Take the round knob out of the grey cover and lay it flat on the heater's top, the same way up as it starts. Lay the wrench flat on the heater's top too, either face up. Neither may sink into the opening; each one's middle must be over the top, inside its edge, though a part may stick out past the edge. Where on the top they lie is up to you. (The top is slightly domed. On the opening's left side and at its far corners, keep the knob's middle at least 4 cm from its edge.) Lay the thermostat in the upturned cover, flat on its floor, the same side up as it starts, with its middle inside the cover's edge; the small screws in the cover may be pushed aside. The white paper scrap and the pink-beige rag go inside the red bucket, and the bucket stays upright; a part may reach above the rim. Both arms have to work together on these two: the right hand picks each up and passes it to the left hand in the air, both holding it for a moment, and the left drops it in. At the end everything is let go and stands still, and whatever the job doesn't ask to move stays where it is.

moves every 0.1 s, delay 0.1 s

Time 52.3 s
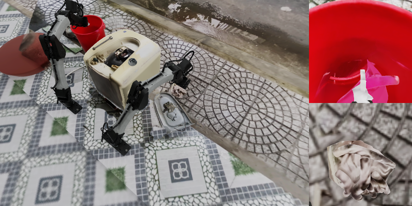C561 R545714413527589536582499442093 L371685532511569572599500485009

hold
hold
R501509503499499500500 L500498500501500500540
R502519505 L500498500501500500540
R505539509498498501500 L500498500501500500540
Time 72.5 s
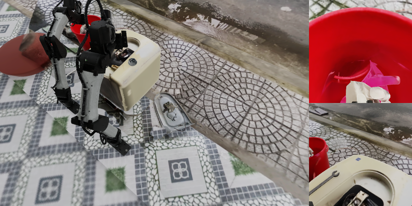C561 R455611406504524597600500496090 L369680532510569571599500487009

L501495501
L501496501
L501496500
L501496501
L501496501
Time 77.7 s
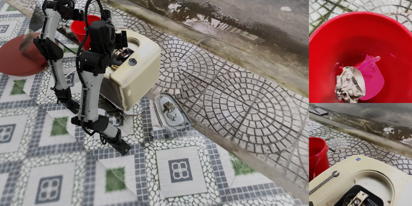C561 R455611406504524597600500496090 L368665520510568572599500487094

L500503501
L500502501
L500503501
L500502501
L500502501
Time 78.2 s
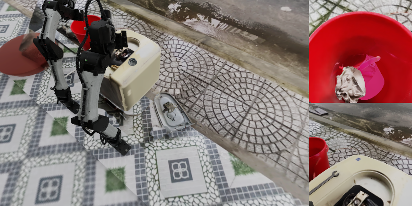C561 R455611406504524597600500496090 L368665520510568572599500487094

L500502501
L500502501
L500502501
done
